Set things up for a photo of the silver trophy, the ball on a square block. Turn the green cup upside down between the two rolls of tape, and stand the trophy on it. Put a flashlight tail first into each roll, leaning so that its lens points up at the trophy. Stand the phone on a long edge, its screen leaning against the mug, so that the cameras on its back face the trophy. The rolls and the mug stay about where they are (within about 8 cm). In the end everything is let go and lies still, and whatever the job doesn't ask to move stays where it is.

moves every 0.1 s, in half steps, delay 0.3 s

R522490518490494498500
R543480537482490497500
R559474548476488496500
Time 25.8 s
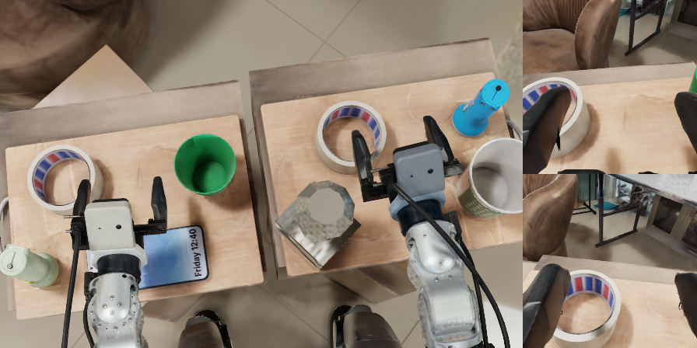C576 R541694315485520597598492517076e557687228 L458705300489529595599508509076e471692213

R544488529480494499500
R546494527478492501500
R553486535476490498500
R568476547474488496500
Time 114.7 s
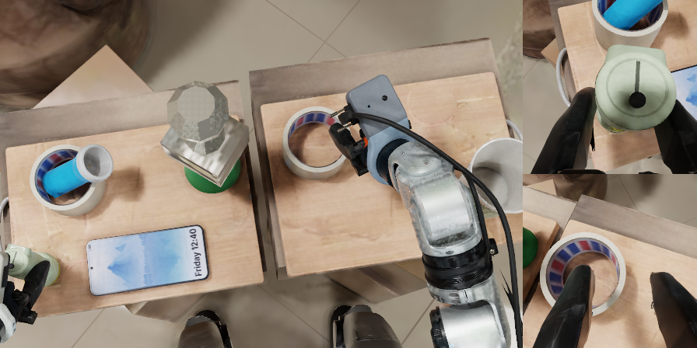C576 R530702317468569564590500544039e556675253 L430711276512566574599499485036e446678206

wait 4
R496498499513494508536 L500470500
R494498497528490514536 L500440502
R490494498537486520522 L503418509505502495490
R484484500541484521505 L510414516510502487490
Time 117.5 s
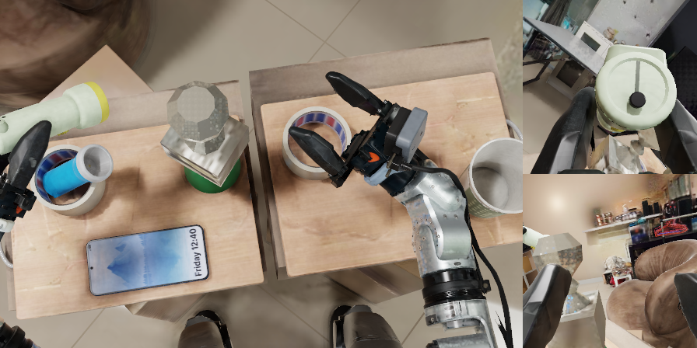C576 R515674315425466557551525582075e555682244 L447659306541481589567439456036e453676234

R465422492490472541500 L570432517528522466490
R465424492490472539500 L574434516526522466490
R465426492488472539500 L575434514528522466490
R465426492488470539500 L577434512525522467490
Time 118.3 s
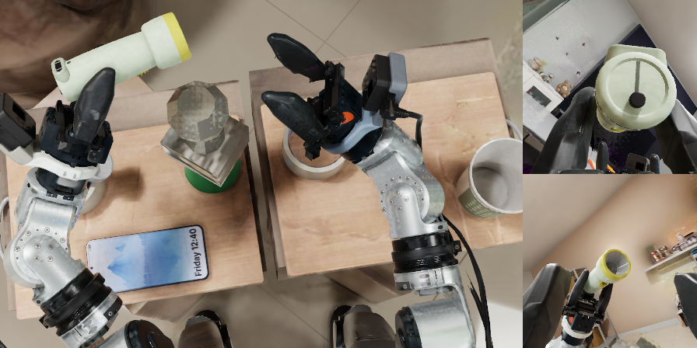C576 R503646314432438539506548588075e547676253 L468640313539440570526435429036e469675245

R484476496496488514500 L538470500512512490490
R488488496499492508500 L527476498511508496490
R491494495499494504500 L525480498508508499490
R493498495 L523482497506508501490
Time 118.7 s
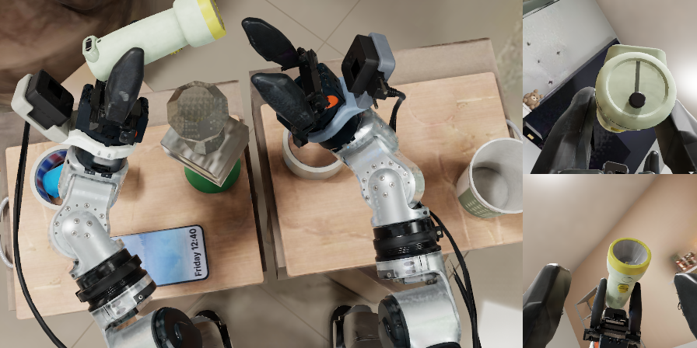C576 R500638314438430536491552585075e543672256 L475634315534429562512438422036e475673248

R493496493 L523482495506508503490
R493496493 L523482495506506503490
R493496493 L523482495506506503490
R493498495 L523482495506506503490
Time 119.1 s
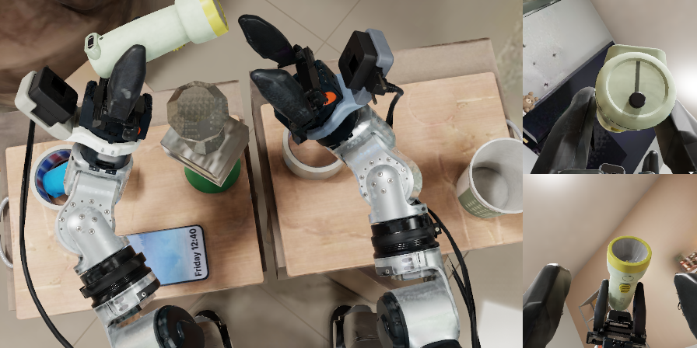C576 R499637314439429535488552585075e543672256 L475634315533427561511439421036e475673249

R493498495 L523482495506506501490
R493498495 L523482495506506501490
R493498493 L517486497506506503490
R493498493 L515486496504504503490
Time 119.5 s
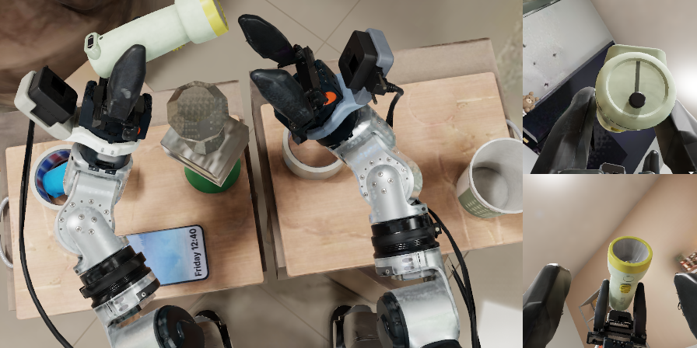C576 R499637314439429535488552585075e543672256 L475633315533427560511439421036e475673249

R493498493 L514488498504504503490
R493498493 L514488498504504501490
R493498493 L514490498504506501490
R493498495 L514490498504504501490
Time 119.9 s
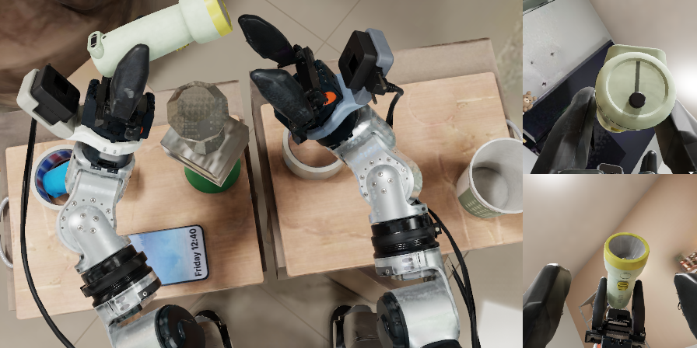C576 R499637314439429535488552585075e543672256 L476633315533427560510440421036e476673249

R493498495 L512490498504504503490
R493498495 L513488496504504503490
R493498493 L515490496504504503490
R493498493 L515490496504504503490
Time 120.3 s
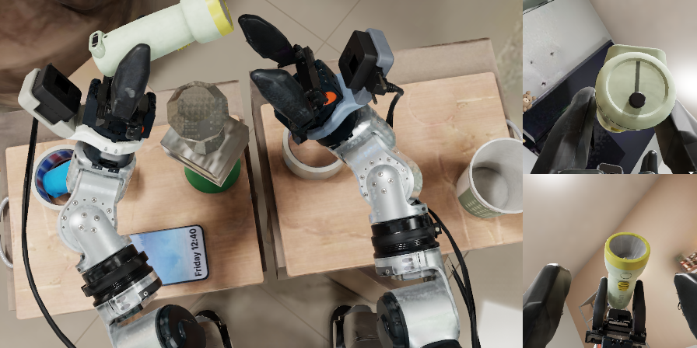C576 R499637314439429535488552585075e543672256 L476633315533427560510440421036e476673249

R493498493 L514490498
R493498493 L514490498
R493498495 L514490498
R495498495 L514490498
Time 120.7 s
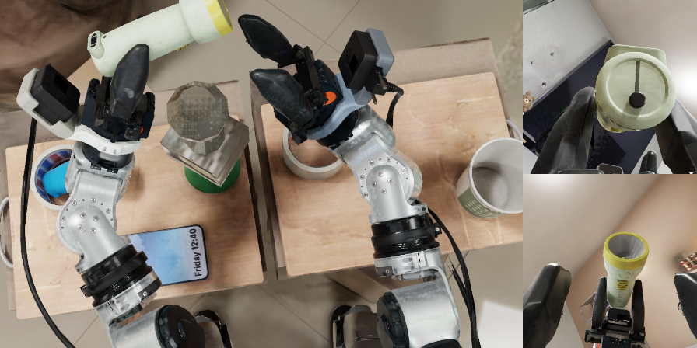C576 R499637314439429535488552585075e543672256 L476632315534427559510440421036e476673249

R495500495 L514490498
R495500495 L514490498
R495500495 L510492498
R495500495 L506496499
R495500495 L504498499
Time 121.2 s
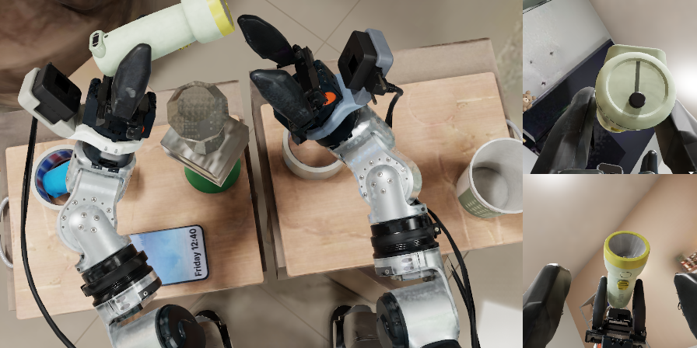C576 R499637314439429535488552585075e542672256 L477632315534427559510440420036e476673249

R495500495
R495500495
R496500497
hold
hold
